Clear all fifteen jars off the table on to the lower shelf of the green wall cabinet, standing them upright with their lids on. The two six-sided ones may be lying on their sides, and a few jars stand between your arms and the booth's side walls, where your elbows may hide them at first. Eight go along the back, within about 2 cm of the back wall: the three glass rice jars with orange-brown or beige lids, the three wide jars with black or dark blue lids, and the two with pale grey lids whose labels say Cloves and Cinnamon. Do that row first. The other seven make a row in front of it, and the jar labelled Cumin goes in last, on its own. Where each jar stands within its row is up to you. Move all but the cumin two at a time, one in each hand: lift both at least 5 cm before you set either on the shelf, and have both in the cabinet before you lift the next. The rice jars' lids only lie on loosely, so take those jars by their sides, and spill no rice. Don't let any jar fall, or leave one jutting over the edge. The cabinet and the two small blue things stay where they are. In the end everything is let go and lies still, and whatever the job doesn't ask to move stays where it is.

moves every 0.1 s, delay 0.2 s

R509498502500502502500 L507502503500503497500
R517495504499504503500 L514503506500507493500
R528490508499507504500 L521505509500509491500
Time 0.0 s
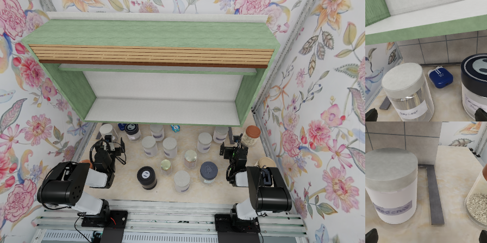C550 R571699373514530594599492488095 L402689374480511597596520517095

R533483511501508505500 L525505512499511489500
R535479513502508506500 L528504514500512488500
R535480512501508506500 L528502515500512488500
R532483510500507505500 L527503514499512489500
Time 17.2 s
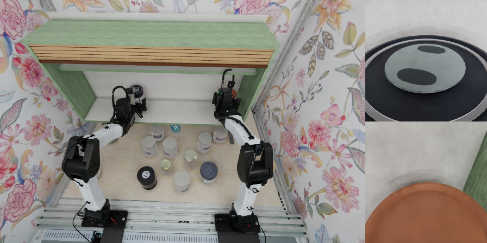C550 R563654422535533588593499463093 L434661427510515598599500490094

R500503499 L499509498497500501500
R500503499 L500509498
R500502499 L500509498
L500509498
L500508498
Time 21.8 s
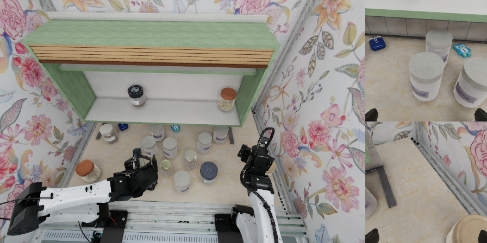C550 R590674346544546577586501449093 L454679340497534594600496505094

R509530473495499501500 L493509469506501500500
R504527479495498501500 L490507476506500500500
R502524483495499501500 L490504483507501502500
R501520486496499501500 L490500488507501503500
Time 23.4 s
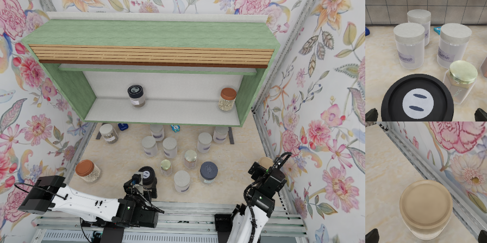C550 R601684328553549569579501439093 L457688319512531594599496489094

R497510498 L494493502505500504500
R498506498 L496495501503500503500
R499502499 L497497501
L499498500
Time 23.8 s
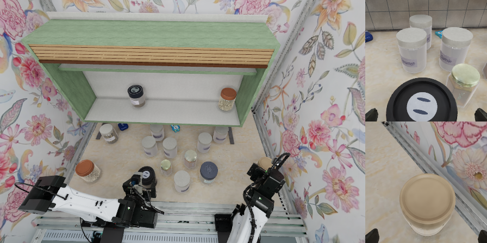C550 R600687328552551569580500440093 L456687320511528595599499488094

hold
hold
hold
hold
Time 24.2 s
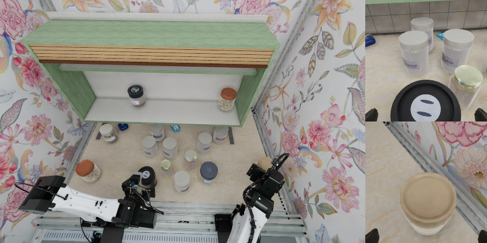C550 R600687328551551569580500441093 L455686320511526596599501488094

R501502502501501499500 L502509500
R503505504 L502518500
R505507507 L501525501
R507505509502501498500 L502527502
R509504511503501498500 L503524503
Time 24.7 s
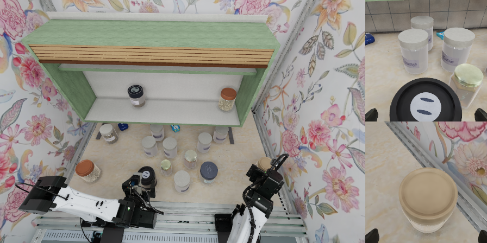C550 R600690328551552568580500440093 L455689320511526596599501488094

R509503512504501498500 L504522503
R510501513504501497500 L504520504
R509500514505501497500 L504518505
R510499514505501496500 L503516505
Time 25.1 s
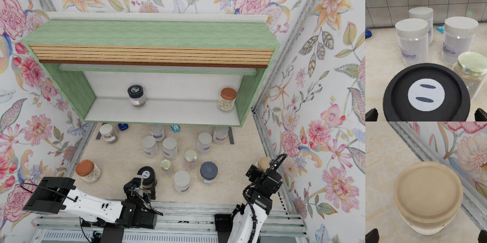C550 R601694329550554568580500440093 L454695320512526596599501487094

R510498514505501496500 L503515505500499500500
R510497514505501496500 L503514506
R511497514506501496500 L503513506
R511498515506501496500 L502511506
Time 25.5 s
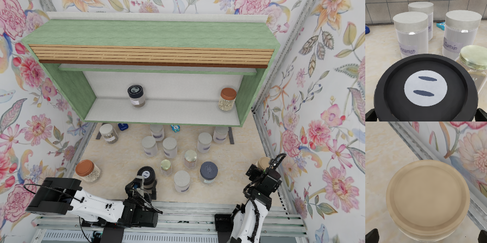C550 R603698331550554568580500440093 L455700321512526596599501488094

R511498515505501496500 L503510506
R510497516505501496500 L503510507
R511495516506501496500 L503510507
R509493512506501496500 L504508505
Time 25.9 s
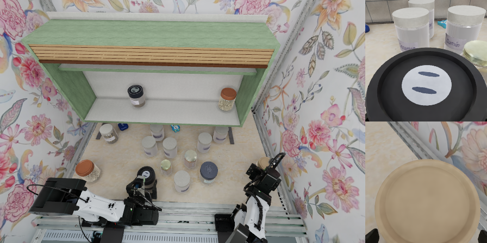C550 R605702334550554568580500440093 L454703323511526596599502488094

R508492512506501496500 L505507505
R507493511505501497500 L504506505
R507493510505501497500 L503507505
R507494510504501497500 L503507505
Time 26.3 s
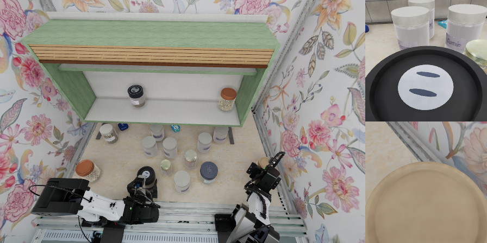C550 R607704336550554568580500440093 L455704324511525596599502488094

R507495510504501497500 L504508505
R506494509504501497500 L503508504497501500500
R506494509504501498500 L503508505497501499500
R506494509504501498500 L503507506497501498500
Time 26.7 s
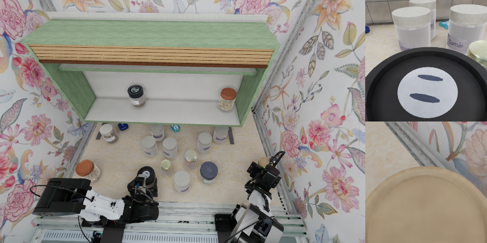C550 R608705338551553568580500440093 L455705325510524597599502489094

R505494508503501498500 L503507505497501498500
R504493507503501498500 L505506503497501498500
R504490506504501498500 L506505502498502499500
R504490506504501498500 L504505502
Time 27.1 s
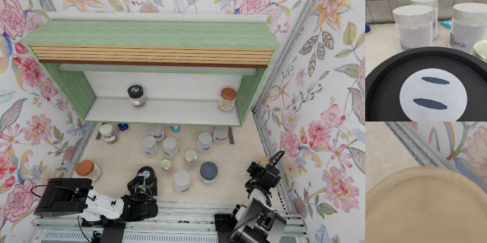C550 R609706339550553568580500440093 L454706327509524597599502490094

R504491506503501498500 L503505501
R503491506503501498500 L503505501497501499500
R503492505503501498500 L503504501
R503493504503501498500 L502503501
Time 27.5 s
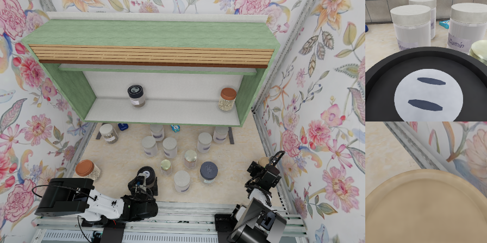C550 R609706339551553568580500440093 L455706327510524596599501489094

R503494503 L501501500
R502496502
R501498502
hold
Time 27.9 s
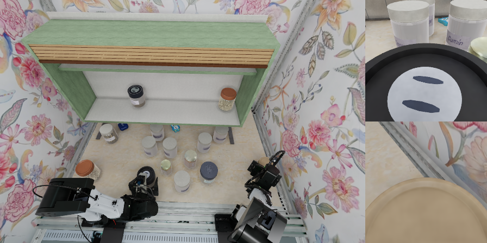C550 R610704340552550569580500440093 L455707327511526596599501488094

hold
hold
hold
R500500500500500500460 L500500500500500500460
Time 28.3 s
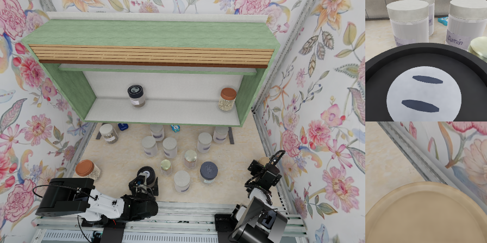C550 R610704341553550569580500440093 L455707327511527596599501488094

R500500500500500500460 L500500500500500500460
R500500499499500500460 L500499500501500500460
R500500500499500500460 L500499500501500500460
R500500500500500500460 L500499500500500500460
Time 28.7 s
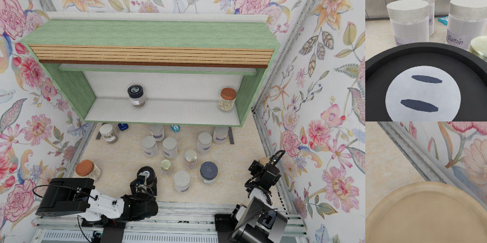C550 R610704341553550569580500439086 L455707327511527596599501488080

R500493498499501501490 L500492501500500502490
R500487497498502501490 L500485502500501505490
R496472501 L500472509500499504490
R492459508 L501460518501496501490
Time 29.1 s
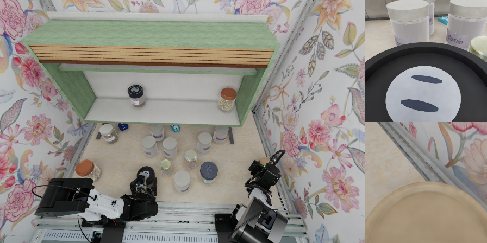C550 R610704340552551568579500439086 L455707327512528595599502487080

R487452515503500499490 L502454524502494499490
R485455516503500499490 L503454526503494500490
R483463514502500499490 L502457527503495501490
R482468513501501500490 L503458528503495500490
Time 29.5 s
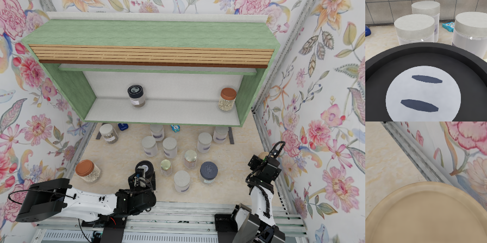C550 R606693344551552569581499441086 L454698332507529595600503491080

R482466514502501499490 L505456530503495498490
R482462516503501499490 L508453531503496497490
R483460517504501498490 L510452532504497496490
R483462518504501499490 L510452532504497495490
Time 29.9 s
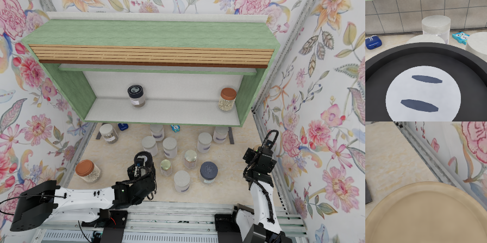C550 R598685350547554570584499445086 L452690340500530595600507498080

R482464517503501499490 L510453533504498495490
R482465517503502499490 L511454534504498495490
R481464517503502499490 L511455535504498495490
R482463517504502499490 L511455536504499495490
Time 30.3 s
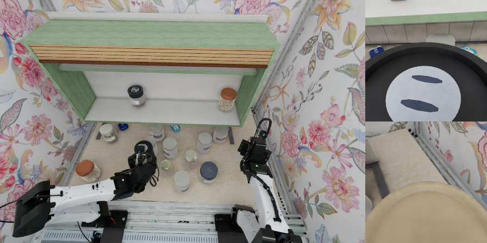C550 R590677355544553572586499449086 L453681348496530595600506503080

R482463517504502499490 L510454537505499495490
R482464516504502499490 L510453537506499494490
R482464517504502499490 L510453538506500494490
R482465517504503499490 L510453538506500494490
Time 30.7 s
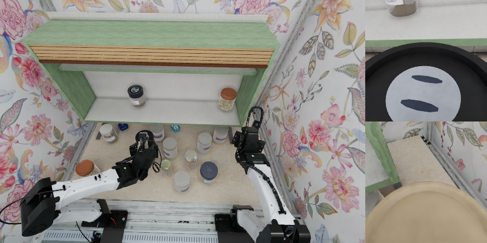C550 R581667363541553574588498453086 L454672360492532595600507506080

R480466518504502499490 L509452539507500494490
R479467520504501499490 L507451540508499493490
R488475513503502499490 L507459529508500493490
R498482506503503499490 L507466518508500493490
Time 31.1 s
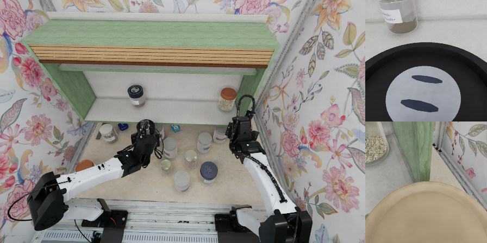C550 R572659370538553576590498456086 L455665371489532594599508509080

R506489499503505499490 L507472509508501494490
R507490498503505499490 L507472507508501494490
R507489499504504499490 L507471507508501493490
R506488500505503499490 L507471508508500493490
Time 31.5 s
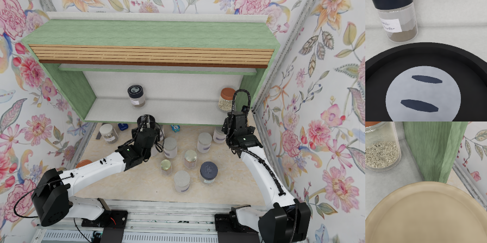C550 R569656372538554576590498457086 L455663375489533594599508509080

R504488501505503499490 L506473507508500493490
R503488501505502500490 L504479505507500494490
R502489502504501500490 L502488503505500496490
R501490502504500501490 L501493502503500497490
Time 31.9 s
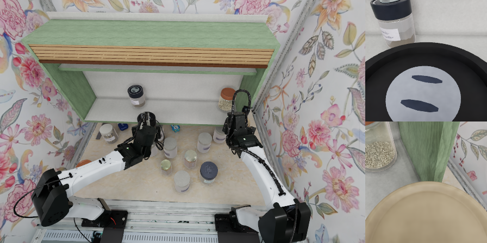C550 R570656372540553575589496454086 L457658376490530595600504509080

R500492501503500501490 L500495501
R500495501 L500497501
R499497500
hold
